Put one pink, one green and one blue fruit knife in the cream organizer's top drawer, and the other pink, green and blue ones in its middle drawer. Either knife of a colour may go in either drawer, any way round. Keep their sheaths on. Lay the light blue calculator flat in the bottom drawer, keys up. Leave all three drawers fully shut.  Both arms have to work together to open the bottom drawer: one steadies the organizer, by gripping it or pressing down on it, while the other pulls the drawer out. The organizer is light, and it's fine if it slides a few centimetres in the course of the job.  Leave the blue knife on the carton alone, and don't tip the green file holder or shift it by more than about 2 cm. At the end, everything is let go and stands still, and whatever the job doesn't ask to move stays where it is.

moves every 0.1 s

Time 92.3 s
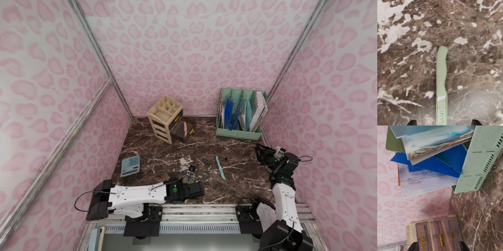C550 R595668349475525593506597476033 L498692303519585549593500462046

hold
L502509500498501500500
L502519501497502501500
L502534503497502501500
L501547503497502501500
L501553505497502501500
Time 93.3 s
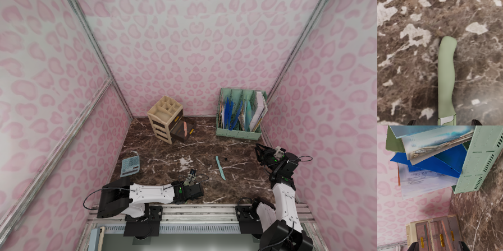C550 R595668349475525593506597476033 L498712305517586548593502462046

L505533504498502497500
L501532501
L502524501499501498500
L502520502500501498500
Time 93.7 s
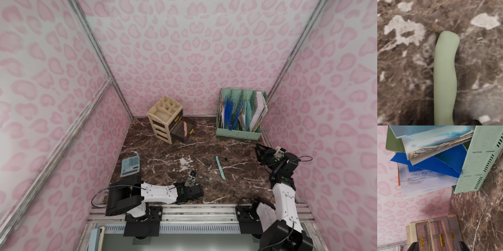C550 R595668349475525593506597476033 L499720306518586547593502462046

L500516501500500498500
L497514500
L493514498499500501460
L492514497498501502460
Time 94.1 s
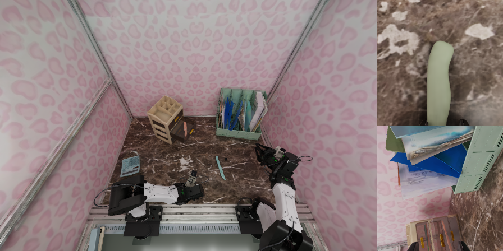C550 R595668349475525593506597476033 L501720308520584551593500463022

L492514496497501502473
L492514495496501502484
L491514494496501503484
L491514494496501503484
L493511495496501502490
L494507495496501502490
L494507495496501502490
L494507495496501502490
L497497496497501501490
L499487496497501500490
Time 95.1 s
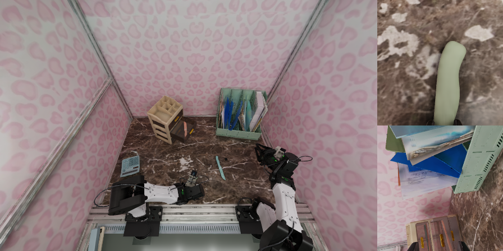C550 R594668349475525593506597476033 L500720307519584550593501463017

L498470498496502500490
L499454500496502498490
L498446516497501498490
L492449530498500500490
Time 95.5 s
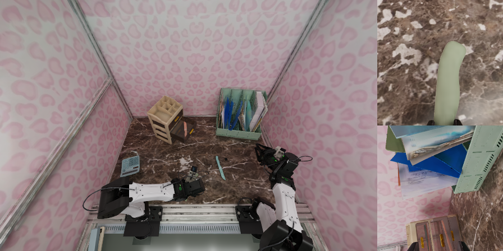C550 R594668349475525593506597476033 L502708309523584549593497463017

L487465538498499505490
L486476536497501507490
L490483531497503507490
L492478536497503506490
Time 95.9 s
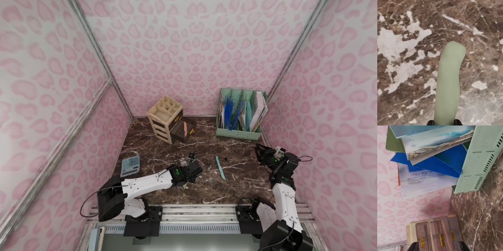C550 R594668349475525593506597476033 L498696324517585549595499469017

L493472543498502505490
L494463550499501503490
L495460552499501502490
L494462551499502502490
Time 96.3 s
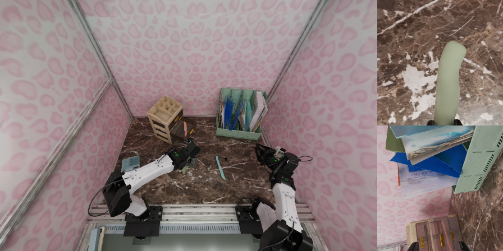C550 R594668349475525593506597476033 L497683341513585551596501473017

L493465550498502503490
L493473544498502503490
L494479539498502502490
L494485534497502502490
